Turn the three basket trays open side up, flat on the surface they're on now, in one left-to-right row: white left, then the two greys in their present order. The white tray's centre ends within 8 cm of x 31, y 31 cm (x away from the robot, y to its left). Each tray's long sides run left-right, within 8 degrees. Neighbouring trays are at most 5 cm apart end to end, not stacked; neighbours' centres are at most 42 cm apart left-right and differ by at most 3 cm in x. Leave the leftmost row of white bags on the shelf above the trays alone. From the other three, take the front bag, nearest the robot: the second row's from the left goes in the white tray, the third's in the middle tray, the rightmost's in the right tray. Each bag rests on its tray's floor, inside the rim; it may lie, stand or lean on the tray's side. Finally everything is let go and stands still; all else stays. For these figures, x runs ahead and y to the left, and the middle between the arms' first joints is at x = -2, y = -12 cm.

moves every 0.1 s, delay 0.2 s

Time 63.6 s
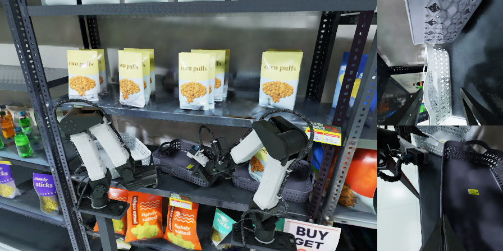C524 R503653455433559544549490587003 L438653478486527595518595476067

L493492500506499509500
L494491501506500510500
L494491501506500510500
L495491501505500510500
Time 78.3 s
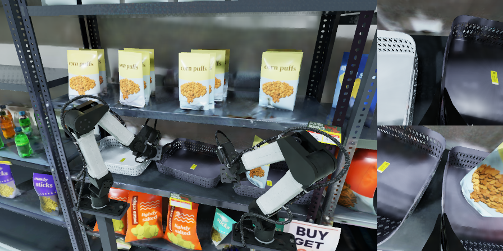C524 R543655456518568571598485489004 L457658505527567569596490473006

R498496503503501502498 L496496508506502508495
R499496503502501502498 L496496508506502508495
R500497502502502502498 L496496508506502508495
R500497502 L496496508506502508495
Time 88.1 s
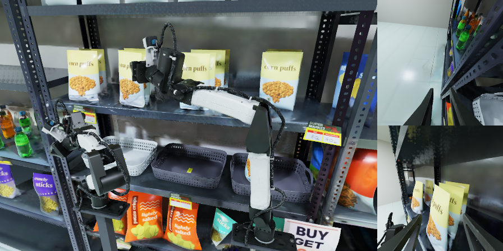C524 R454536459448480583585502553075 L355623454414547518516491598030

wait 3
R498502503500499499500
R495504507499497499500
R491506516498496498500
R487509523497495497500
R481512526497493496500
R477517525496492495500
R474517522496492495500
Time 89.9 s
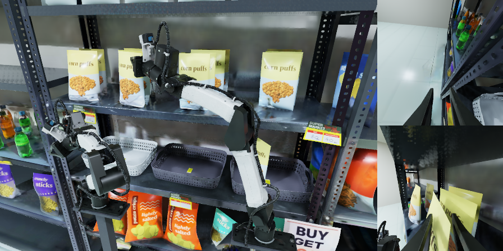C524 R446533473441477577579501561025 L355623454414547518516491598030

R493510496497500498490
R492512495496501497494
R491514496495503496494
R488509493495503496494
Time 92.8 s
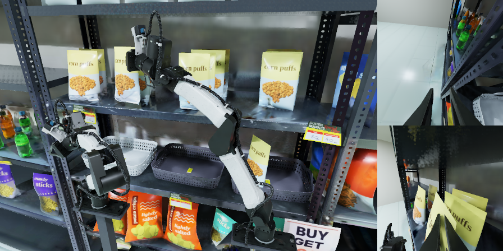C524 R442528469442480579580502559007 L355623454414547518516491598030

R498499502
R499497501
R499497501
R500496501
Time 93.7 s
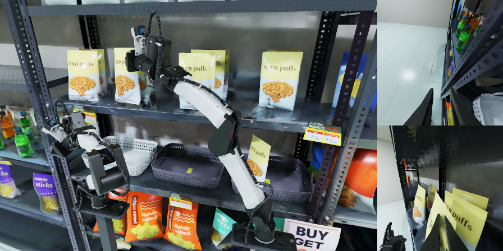C524 R442528469442481579580501559007 L355623454414547518516491598030

hold
R499502501
R499503501
R498503501
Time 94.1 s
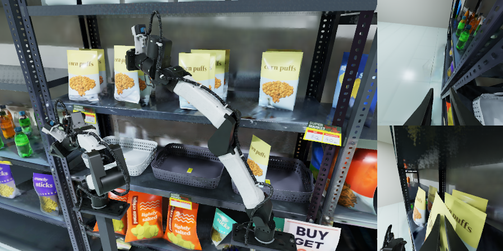C524 R442527469442479579580502559007 L355623454414547518516491598030

R499502500
hold
R503497499
R503497499
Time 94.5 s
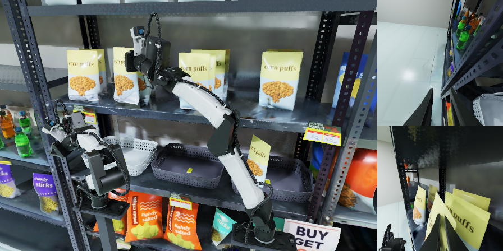C524 R441529470442480579580502559007 L355623454414547518516491598030

R503497499
R502497498
R502497499
R503497499
hold
R498504500
R498504500
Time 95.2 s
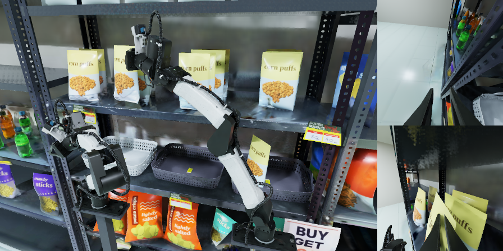C524 R442527469442478579580502559007 L355623454414547518516491598030

R502500499500500500494
R506495498501500502494
R506499499
R511493497503500504494
R516490495503500504494
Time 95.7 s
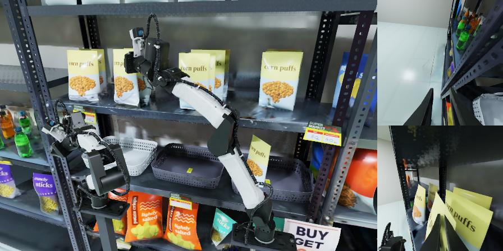C524 R439532471442482579580501559007 L355623454414547518516491598030

R514494496502499504494
R508501499501499502494
R503507502500499500494
R502504503
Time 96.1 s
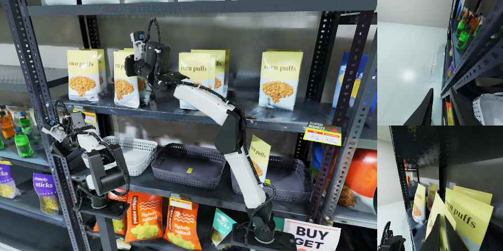C524 R441533470442480579580502559007 L355623454414547518516491598030

R503502502
R503502502500499498532
R503503502500499498532
R503503502500500499522
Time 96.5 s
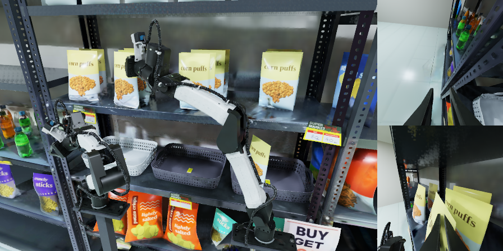C524 R441533470442479579580502559012 L355623454414547518516491598030

R504504503
R503507504
R504508503
R504507502
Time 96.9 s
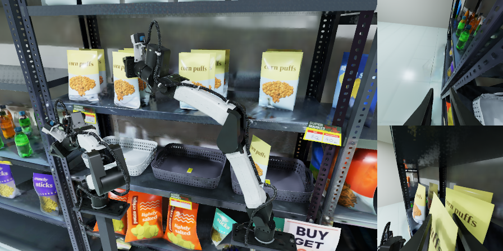C524 R440534470442479579580502560038 L355623454414547518516491598030

R505506502
R506501501
R507499502
R507498502
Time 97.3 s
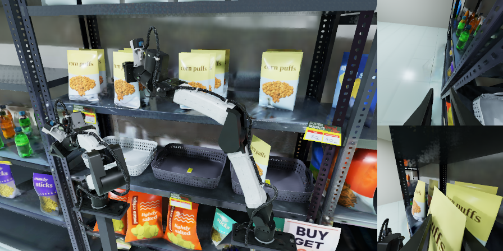C524 R439538471442480579580501560038 L355623454414547518516491598030

R507498501
R507498501
R507498501
R507498502500500499463
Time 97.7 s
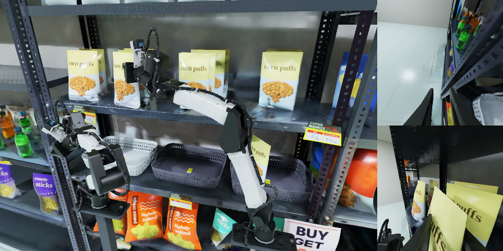C524 R439538471442479579580502560038 L355623454414547518516491598030

R505498501500500499463
R503500501499500499479
R501500499499500499483
R500500498499500499483
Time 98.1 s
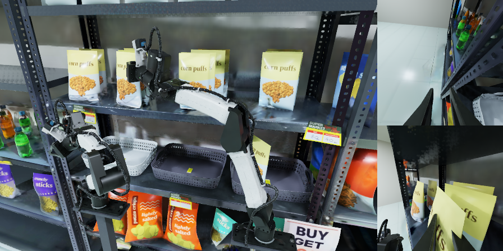C524 R441538472442479579580502560018 L355623454414547518516491598030

R500500498500500499483
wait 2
R500499498
R501496498
R495505501499500497490
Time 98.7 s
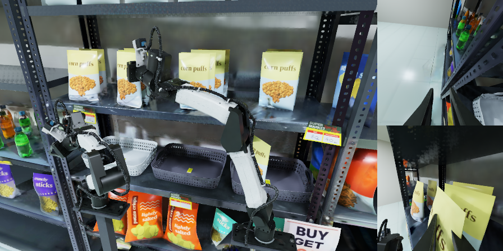C524 R441538472442479579580502560018 L355623454414547518516491598030

R488514504497500495490
R486510503497500495490
R484507503498500496490
R486497500500500499490
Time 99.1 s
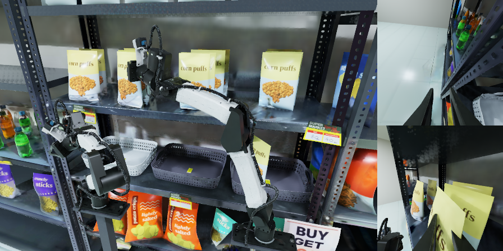C524 R442537471441482579580501560018 L355623454414547518516491598030

R491487497501500502490
R494485496502500504490
R496486496503500505490
R492495498502500504490
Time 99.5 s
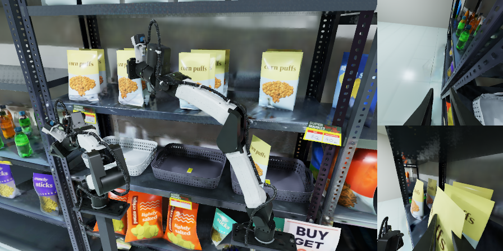C524 R442535471441484579580500560018 L355623454414547518516491598030

R490499499502501503490
R491498499502501503490
R491498499502500504490
R490497498502500504490
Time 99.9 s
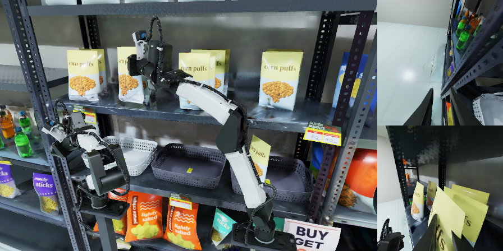C524 R443533471441483579580500560018 L355623454414547518516491598030

R490497498502500504490
R491497499502500504490
R494497501502501504490
R499496502502501503490
R503493502502501503490
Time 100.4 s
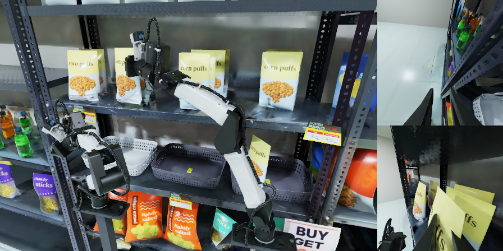C524 R440534470440483578579500561018 L355623454414547518516491598030

R504492500501501503490
R503495500
R503497500
hold
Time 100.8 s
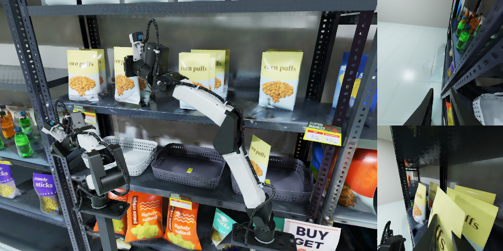C524 R440533470441480579580501560018 L355623454414547518516491598030

R500502500
R499502500
hold
R500502500
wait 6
R499502500
R502496491498495502490
R504490482497490505490
R505490468490482509490
R507486454486475512490
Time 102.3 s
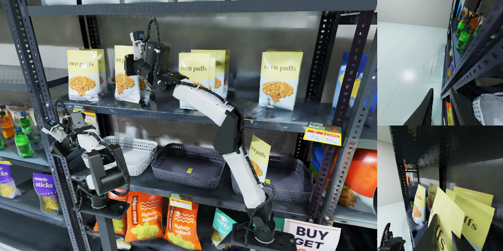C524 R440532470442480579580503560018 L355623454414547518516491598030

R512490440482471511490
R515498432479468508490
R514519437485472496490
R509538447491477487490
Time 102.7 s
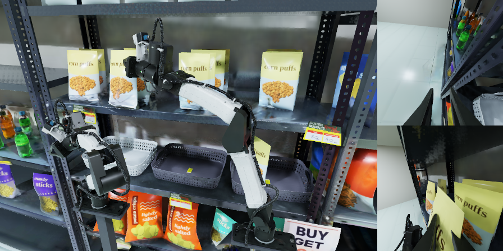C524 R441534460430487570568516571018 L355623454414547518516491598030

R500553463501484482490
R492560476507489481490
R479572486513492480490
R471574492518493483490
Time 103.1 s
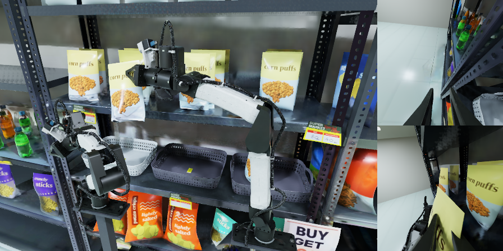C524 R445549446417505556556515582018 L355623454414547518516491598030

R472563493525494488490
R474552496530494492490
R477543506536497495490
R479541514540499496490
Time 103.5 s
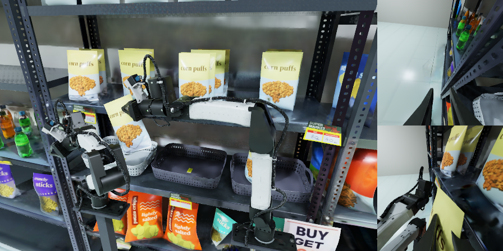C524 R439576445417518552552493585018 L355623454414547518516491598030

R484538524543501497490
R488533531544504498490
R489513535545505503490
R490496541546506508490
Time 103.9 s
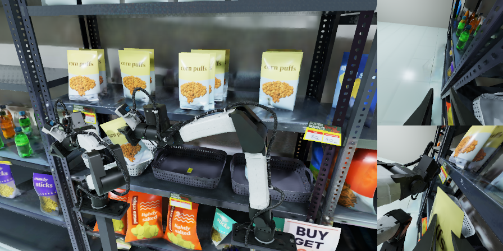C524 R433598448416511552545461580018 L355623454414547518516491598030

R489489544543505512490
R486489543539504514490
R481486539529499518490
R478484534521494522490
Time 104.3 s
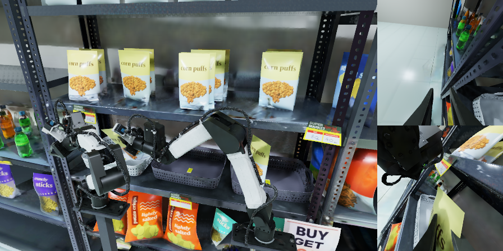C524 R427611462418493557548435559018 L355623454414547518516491598030

R482492537506494525490
R485506543493494526490
R494519546478496526490
R500529548467496527490
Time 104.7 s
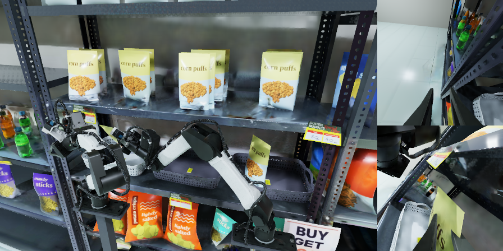C524 R418616477421472555558436551018 L355623454414547518516491598030

R508529546462499526490
R512527546460502524490
R512525539465503520490
R511524533470503516490
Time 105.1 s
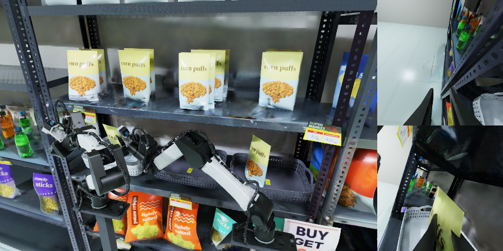C524 R415623489427471562568468566017 L355623454414547518516491598030

R509524524480503511490
R507525517487502507490
R505523513492502503490
R505519511495502501490
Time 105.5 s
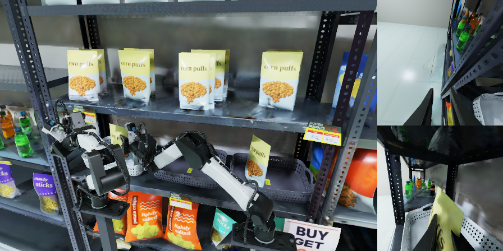C524 R417627495432478570572498569017 L355623454414547518516491598030

R505512510497502501490
R506506510498502501490
R505506510
R505506510
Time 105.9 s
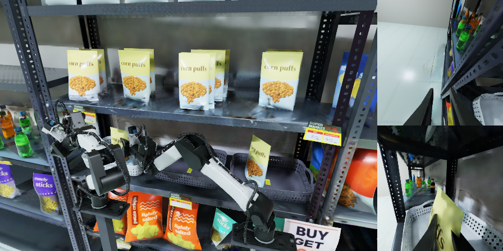C524 R417630495432480571572500569017 L355623454414547518516491598030

R505506510499502501540
R505507510499502501540
R505507508499502500537
R504516506497502498509
R501520503497501497505
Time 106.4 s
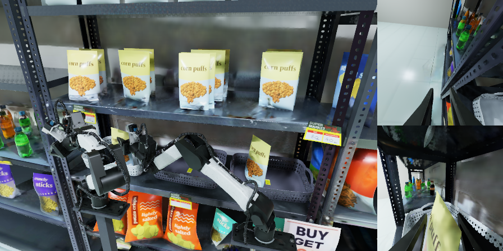C524 R417627497433477571573501569057 L355623454414547518516491598030

R499518500497500497500
R499514499498500497500
R499507498
R501503497
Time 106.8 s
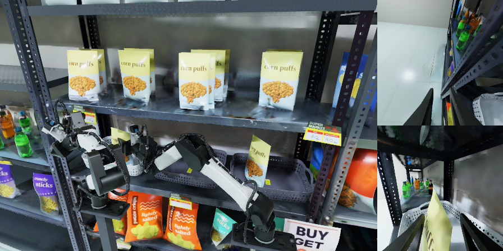C524 R418630498434478572574502568064 L355623454414547518516491598030

R502501496
R506489493501499500500
R509473490503499503500
R516466482504499505500
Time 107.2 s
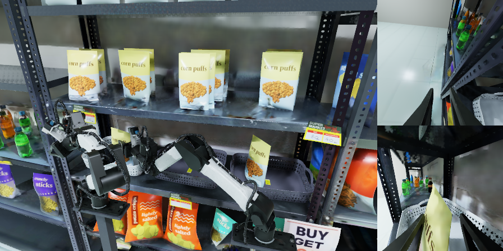C524 R419633498434481573574502568064 L355623454414547518516491598030

R521456475505499506500
R524454471505500507500
R523457470506500507500
R516460476506499508500
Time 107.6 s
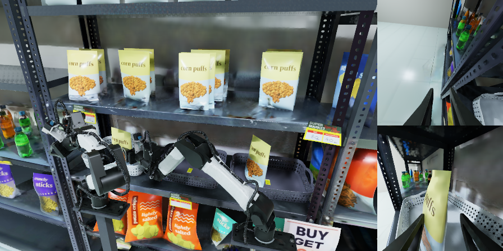C524 R424640494433488573574500567064 L355623454414547518516491598030

R509464482506499507500
R501462486506499507500
R499460488506499507500
R498459489506499507500
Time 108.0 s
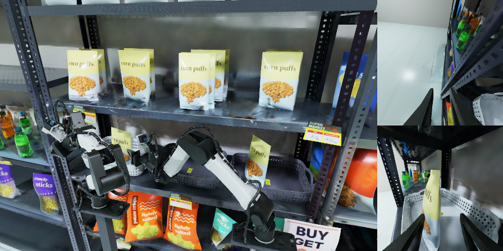C524 R430641490434488574575500566064 L355623454414547518516491598030

R498460489506498506500
R498461490505498506500
R498462490505498506500
R498464491505498506500
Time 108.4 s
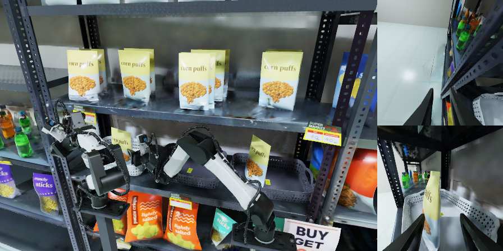C524 R430640490434487574575501566064 L355623454414547518516491598030

R498472493504499504500
R499487496
hold
R500508501
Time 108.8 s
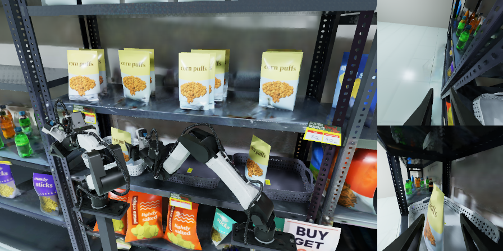C524 R430629488435479573574503567064 L355623454414547518516491598030

R500508501
R500507502
R499507502
R499506502
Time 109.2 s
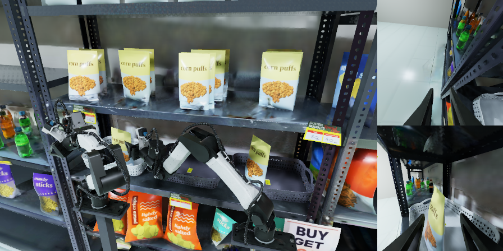C524 R430629487434479572574502567064 L355623454414547518516491598030

R499506502
R499506501
R499506501
R499506501
R499506501
R499505501
R500505501
R500504501
R500503501
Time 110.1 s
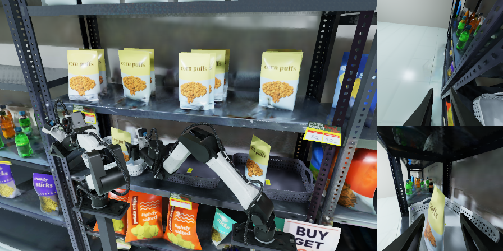C524 R430629487434479573574502567064 L355623454414547518516491598030

R500503500
R500505496500501496500
R500508492500502492500
R503505477501503486500
R505497461502504482500
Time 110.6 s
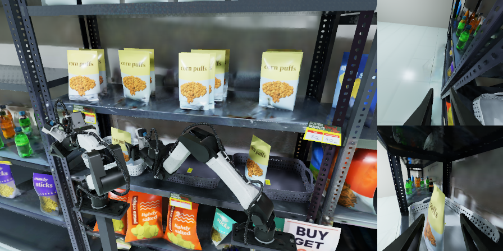C524 R430630487434481573574500567064 L355623454414547518516491598030

R509476445504502481500
R512453438506500482500
R519442440504498485500
R525446444501497485500
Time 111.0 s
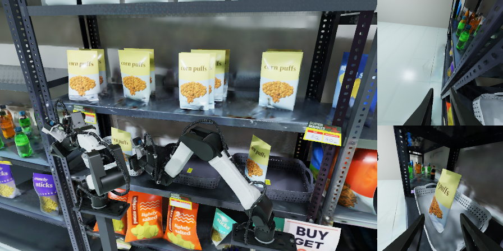C524 R431637474432497573572485567064 L355623454414547518516491598030

R530453447495493486500
R532461447491490486500
R536459449489488488500
R539455449487486490500
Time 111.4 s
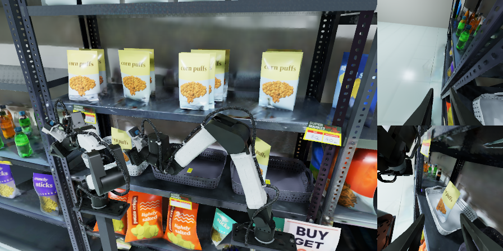C524 R440615453427507568565475572064 L355623454414547518516491598030

R545452454486485493500
R550452459486485494500
R555453465487486496500
R557450469488486498500
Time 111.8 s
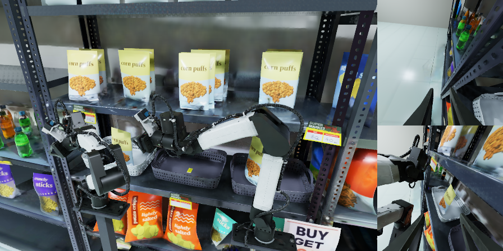C524 R452598442421515560556476579064 L355623454414547518516491598030

R563449478489488500500
R565449481489489502500
R566452483490491504500
R566454484490493505500
